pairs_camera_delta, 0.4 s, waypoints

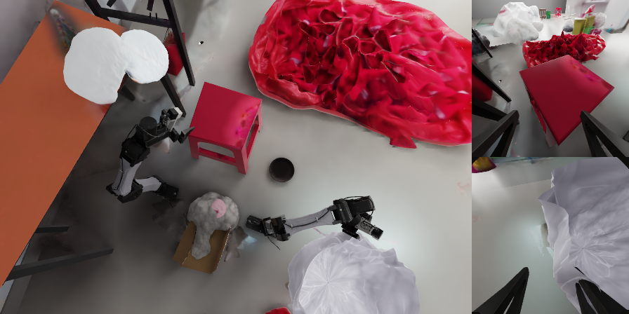R 533 314 1105, 60 65 46, -65 73 -19, 67. L -211 -151 1087, 71 -48 52, 64 75 -18, 91. Camera 1514, 0 -24 -97

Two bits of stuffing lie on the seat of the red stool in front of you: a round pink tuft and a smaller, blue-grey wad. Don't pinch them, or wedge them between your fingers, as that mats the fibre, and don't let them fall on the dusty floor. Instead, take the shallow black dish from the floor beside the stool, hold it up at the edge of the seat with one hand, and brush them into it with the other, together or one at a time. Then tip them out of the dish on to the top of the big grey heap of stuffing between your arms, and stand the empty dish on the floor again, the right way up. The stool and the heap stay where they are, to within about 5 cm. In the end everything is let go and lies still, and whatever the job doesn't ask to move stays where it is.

R: position x=-10 y=-12 z=-10 rotation rx=-0.5 ry=-0.7 rz=+0.1 grip=-1 | L: position x=+0 y=+0 z=+0 grip=+1
